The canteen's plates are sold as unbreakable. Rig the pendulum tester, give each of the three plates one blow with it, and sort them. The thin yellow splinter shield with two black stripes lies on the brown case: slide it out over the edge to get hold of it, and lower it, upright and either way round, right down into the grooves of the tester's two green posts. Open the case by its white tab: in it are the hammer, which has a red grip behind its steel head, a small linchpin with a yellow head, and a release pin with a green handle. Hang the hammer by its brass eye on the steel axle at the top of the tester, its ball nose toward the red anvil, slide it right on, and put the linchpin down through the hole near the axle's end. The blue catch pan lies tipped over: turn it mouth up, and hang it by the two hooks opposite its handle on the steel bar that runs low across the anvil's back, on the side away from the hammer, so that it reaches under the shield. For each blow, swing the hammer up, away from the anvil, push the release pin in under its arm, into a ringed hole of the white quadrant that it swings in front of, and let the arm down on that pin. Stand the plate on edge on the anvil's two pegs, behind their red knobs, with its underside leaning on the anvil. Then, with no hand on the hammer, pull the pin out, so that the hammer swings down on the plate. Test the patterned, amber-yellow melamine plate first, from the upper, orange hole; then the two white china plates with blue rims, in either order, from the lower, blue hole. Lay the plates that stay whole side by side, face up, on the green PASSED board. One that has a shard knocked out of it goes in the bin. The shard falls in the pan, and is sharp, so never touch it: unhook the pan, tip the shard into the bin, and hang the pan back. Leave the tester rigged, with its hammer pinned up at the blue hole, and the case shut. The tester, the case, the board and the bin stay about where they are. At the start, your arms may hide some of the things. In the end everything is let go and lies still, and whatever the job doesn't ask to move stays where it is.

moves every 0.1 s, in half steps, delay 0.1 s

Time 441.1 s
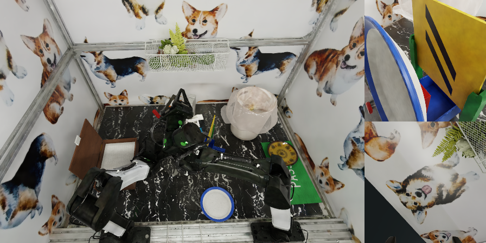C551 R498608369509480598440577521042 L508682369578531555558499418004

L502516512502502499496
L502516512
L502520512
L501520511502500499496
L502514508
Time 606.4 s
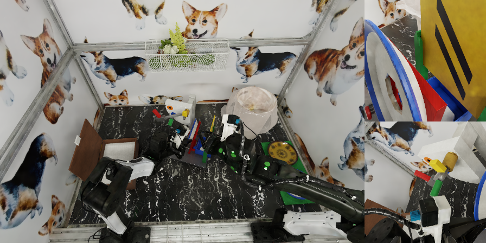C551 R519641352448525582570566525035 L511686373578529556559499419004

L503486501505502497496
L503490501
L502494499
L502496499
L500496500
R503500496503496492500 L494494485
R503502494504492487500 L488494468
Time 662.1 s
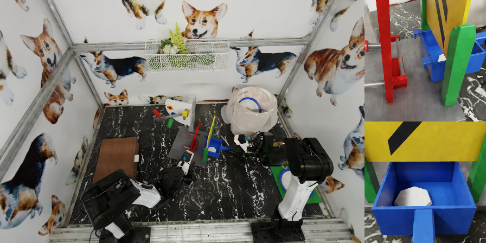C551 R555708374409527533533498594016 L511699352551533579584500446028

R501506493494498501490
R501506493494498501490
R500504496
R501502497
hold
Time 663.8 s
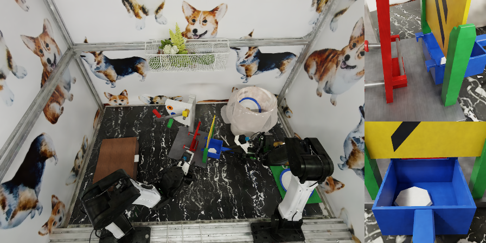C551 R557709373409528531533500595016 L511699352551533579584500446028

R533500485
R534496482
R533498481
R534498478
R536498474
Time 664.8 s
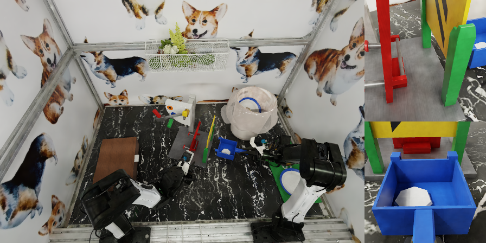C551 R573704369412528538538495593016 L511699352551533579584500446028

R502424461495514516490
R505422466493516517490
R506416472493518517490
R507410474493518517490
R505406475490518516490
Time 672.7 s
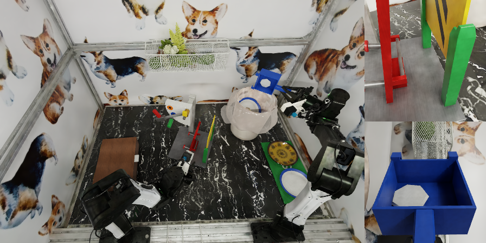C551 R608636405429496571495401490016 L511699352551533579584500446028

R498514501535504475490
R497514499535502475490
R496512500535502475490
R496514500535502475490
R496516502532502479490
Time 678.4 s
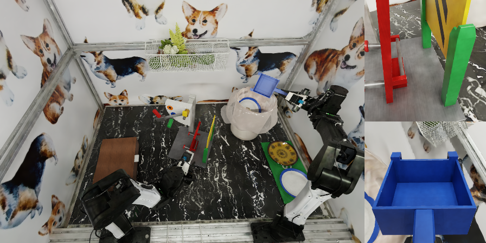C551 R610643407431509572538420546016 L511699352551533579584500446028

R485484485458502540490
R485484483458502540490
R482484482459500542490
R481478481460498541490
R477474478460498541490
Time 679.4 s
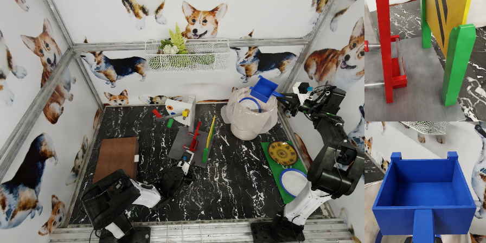C551 R607646404428512568565479573016 L511699352551533579584500446028

R457464443466494534490
R446466422476496524490
R440476410486496516490
R446484418491496509490
R448486421497496506490
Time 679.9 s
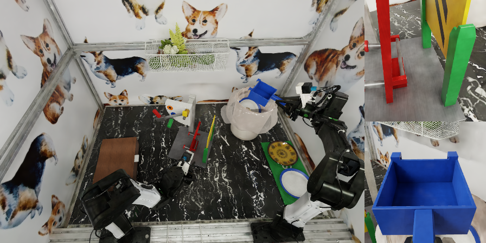C551 R600643391427512567567498574016 L511699352551533579584500446028

R447488424
R448496426
R446490427
R445488425501498502490
R447492428
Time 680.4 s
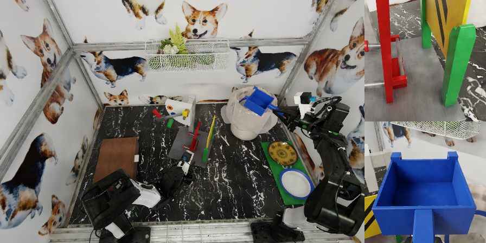C551 R592642377426511567567499574016 L511699352551533579584500446028

R447502428
R448512430496498502490
R454522438494498501490
R463544454494496501490
R467566467493494499490
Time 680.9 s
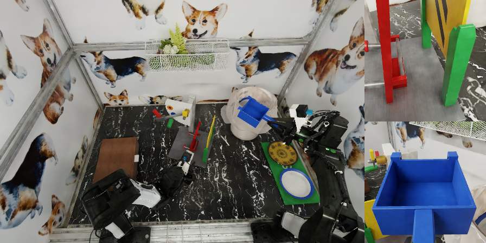C551 R583642363425511565565497576016 L511699352551533579584500446028

R473578478493492499490
R475580486496490497490
R478578491502490495490
R478574493504490495490
R481578499503488494490
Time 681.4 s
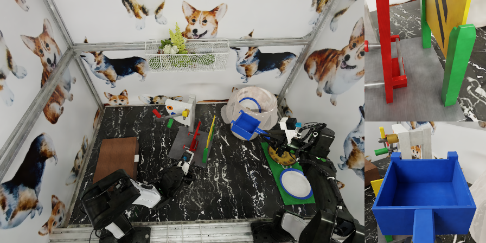C551 R579659360422515561562503579016 L511699352551533579584500446028

R480578501505486493490
R481572503507486492490
R481578503507484492490
R480578506507482492490
R480572506507482492490
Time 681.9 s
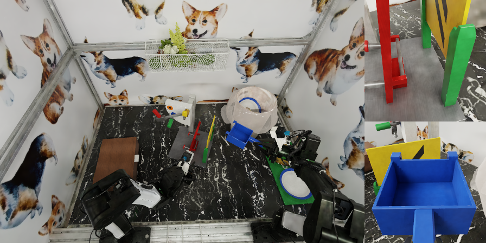C551 R578675362419518555557504582016 L511699352551533579584500446028

R479576504507480492490
R479578504507480492490
R481568503506482495490
R479566504506480495490
R480558508510478493490
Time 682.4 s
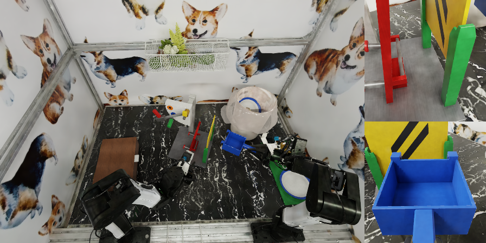C551 R576692364415523548550504587016 L511699352551533579584500446028

R481538507511482494490
R483532507509482495490
R481528503507484496490
R484524504504486498490
R482526500499486498490
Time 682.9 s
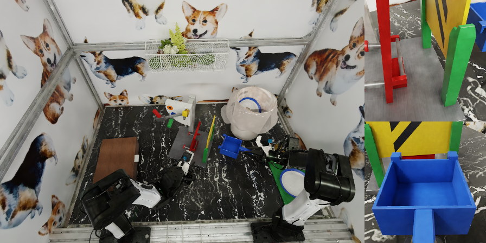C551 R575700367413525541542499591016 L511699352551533579584500446028

R483524498499486498490
R484524499497486499490
R484522495496490500490
R485520492496490500490
R485518492496490502490
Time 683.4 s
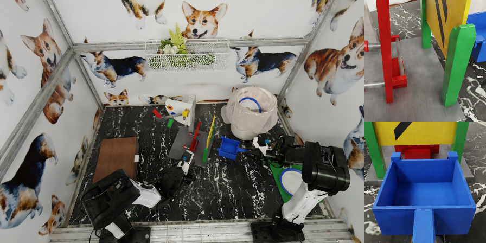C551 R574704368411527537538497593016 L511699352551533579584500446028

R485518497496490502490
R485520497494490501490
R484518495494492501490
R485512492495494503490
R486508489495494503490
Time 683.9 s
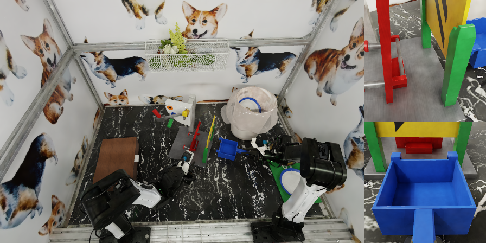C551 R574707369410528534535496594016 L511699352551533579584500446028

R487504489495496503490
R487504489493496504490
R488504490493496504490
R487504489493496504490
R488504490493496504490
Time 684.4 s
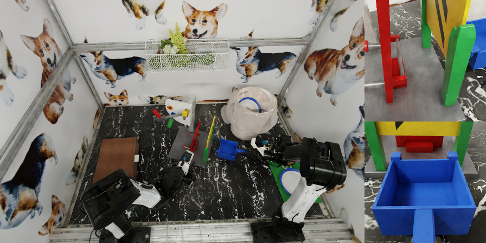C551 R574707369410529534534495594016 L511699352551533579584500446028

R488504490493496504490
R488502490494496505490
R486502491494496505490
R487502493494496505490
R486502491494496505490
R488504490493496504490
R488502490494496505490
R486502491494496505490
R483504493494496505490
R477508494494496505490
R473510496491496505490
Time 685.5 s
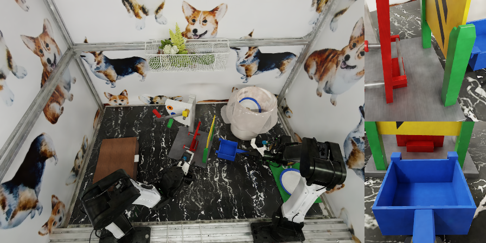C551 R573707369410529534534494594016 L511699352551533579584500446028

R472512494491498505490
R473514491489498506490
R475514491489498506490
R476510492489498506490
R476510492489498506490
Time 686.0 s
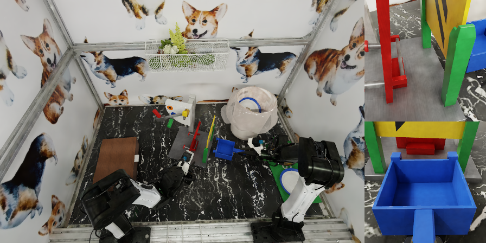C551 R570708371410528533533494594016 L511699352551533579584500446028

R476510492489500506490
R476510492491500505490
R476510492491500505490
R477508494491498505490
R480508492491498505490
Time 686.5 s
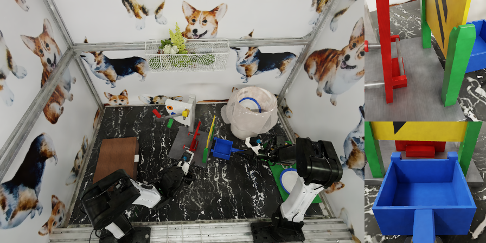C551 R567708371410528533533494594016 L511699352551533579584500446028

R486508489490498503490
R487508489490498503490
R489510488490498503490
R488508486490498503490
R486508487491498505490
R488508486491498505490
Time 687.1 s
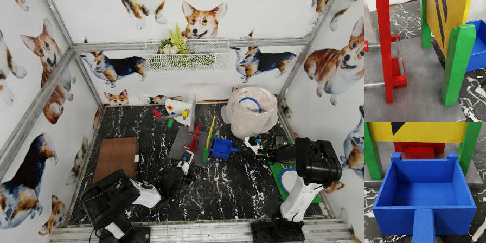C551 R567708372410528534534495594016 L511699352551533579584500446028

R488508486491498505490
R488508486490498503490
R487508484490498503490
R487508484490496503490
R487508484491496505490
R487508484491496505490
R488508486493496504490
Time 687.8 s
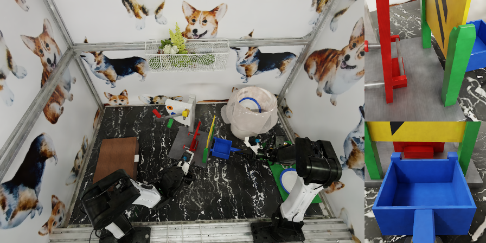C551 R567708372410528534534495594016 L511699352551533579584500446028

R488508486493496504490
R486508487493496504490
R484510486493496504490
R480512488493496504490
R480512488493496504490
R477512490491498505490
R475512491490498503490
R473512491490498503490
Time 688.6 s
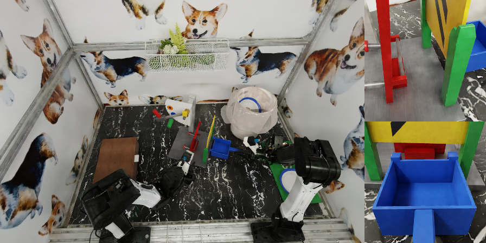C551 R565709372410528533533495594016 L511699352551533579584500446028

R472510494492498502490
R475510495493500504490
R474510493493500504490
R474510493493500504490
R473508496492500502490
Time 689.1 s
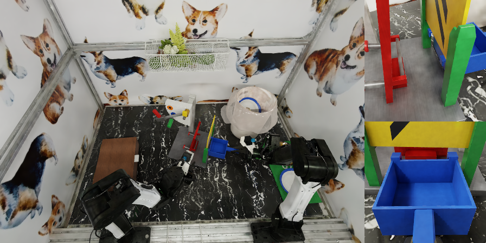C551 R562709373410528533533495594016 L511699352551533579584500446028

R474508498492500502490
R474508498492500502490
R476510497493500504490
R476508497493500504490
R475508495495498503490
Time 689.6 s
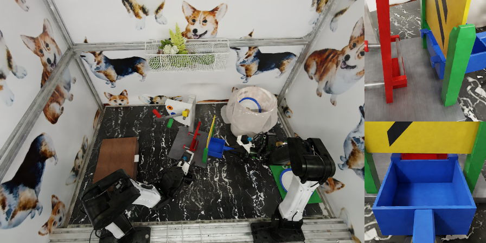C551 R558709374410527533533496594016 L511699352551533579584500446028

R475506495496498505490
R477508494496498505490
R478508496495500507490
R478506496495500507490
R478504496497500506490
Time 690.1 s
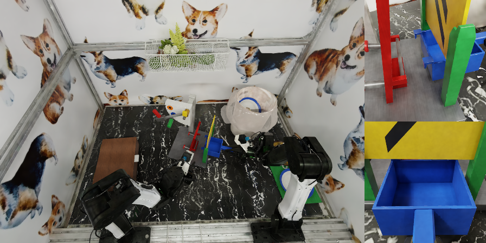C551 R555709375409526533533497594016 L511699352551533579584500446028

R478502496497500508490
R478502496499500507490
R476504497497498508490
R476502497499498507490
R480502497
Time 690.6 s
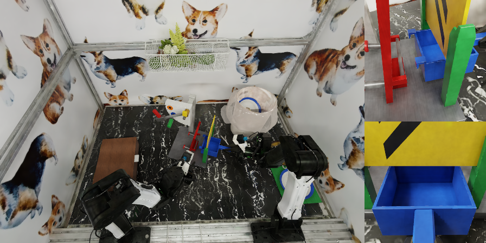C551 R552709376408522532533498594016 L511699352551533579584500446028

R487500496
R490500494
R491502491
R491504491
R491506491
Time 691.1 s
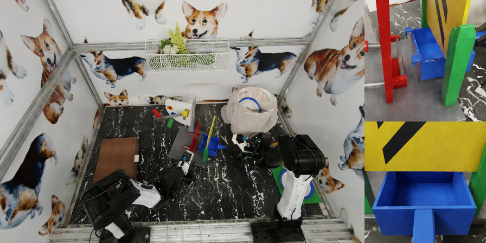C551 R552709376408521533533497594016 L511699352551533579584500446028

R491506491
R491506491
R491506491
R491506491
R491506491
R493506490
R496506493
R498504496
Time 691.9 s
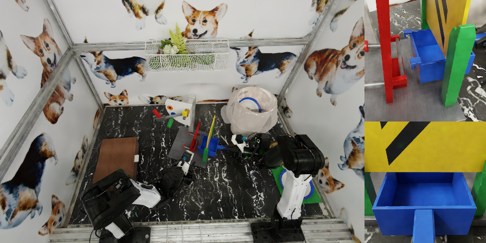C551 R551709375407521532532498595016 L511699352551533579584500446028

hold
hold
R496502500
R494500501
R491500500
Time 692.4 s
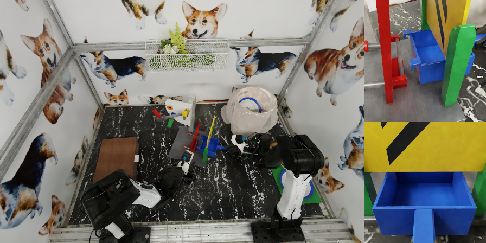C551 R550709375407521532532499595016 L511699352551533579584500446028

R490500503
R491498505
R491498505
R492498506
R490496507
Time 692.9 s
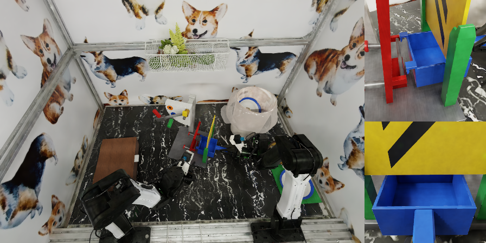C551 R548709375407521531532499595016 L511699352551533579584500446028

R491496509
R491496509
R492494511
R490494512
R493494513
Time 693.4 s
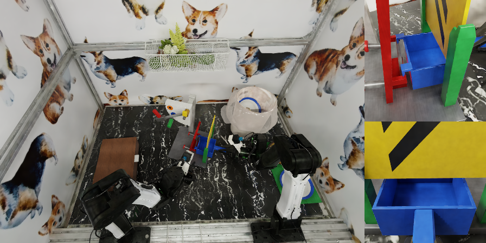C551 R547709375407521531532500595016 L511699352551533579584500446028

R498494513
R499494512
R499494512
R499494512
R499494512
R499494512
R500494509
R501496506
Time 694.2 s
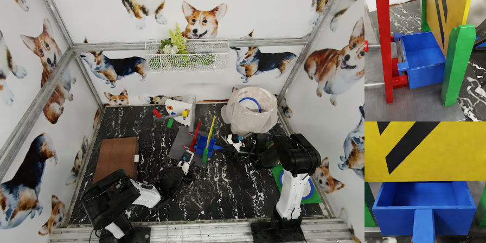C551 R546709376408521532532499595016 L511699352551533579584500446028

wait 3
R499498503
R496498502
R496500502
R496502500
R496504502
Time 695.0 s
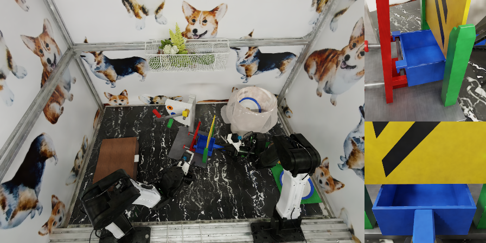C551 R546709377408521532532499595016 L511699352551533579584500446028

R498506501
R498506501
R498504501
R498504501
R498504501
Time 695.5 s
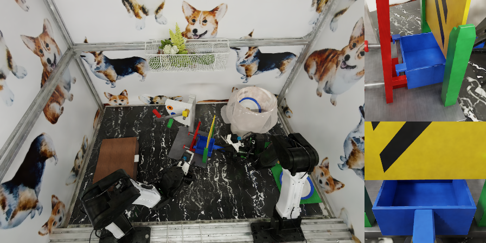C551 R546710377408521532532499595016 L511699352551533579584500446028

R498506501
R498508501
R500506500
hold
hold
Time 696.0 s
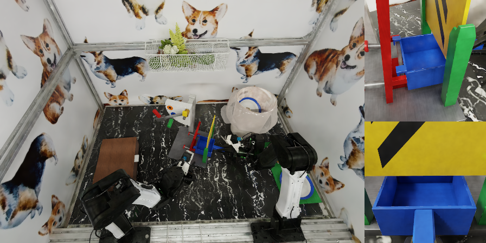C551 R546712377408521532533499595016 L511699352551533579584500446028

hold
hold
R497498499500500500529 L494484489500496500517
R499498498500500500529 L489468479498492501517
R499498498499500498524 L481448467498486501533
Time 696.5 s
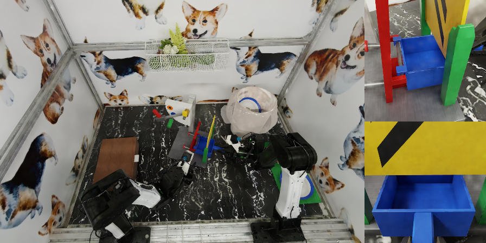C551 R546711377408520532532498595044 L512697351552532579584499445044

R499502498 L472442463495480503524
L463448463492474506534
L459454465489470510521
R500504496 L456456467489468513515
R500504496 L453458466489468513500
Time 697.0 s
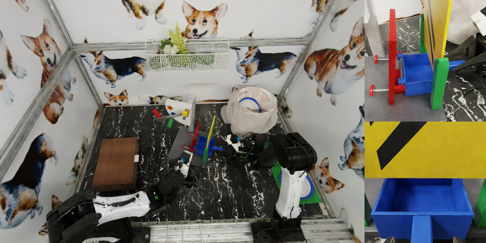C551 R546711377408520532532498595044 L510681342547530583588496452089

R501502497 L451466471489470514500
L452472473489472514500
R514498493 L460490487492476515500
R526492489 L466502495496482513500
R539486484 L472510503497486511500
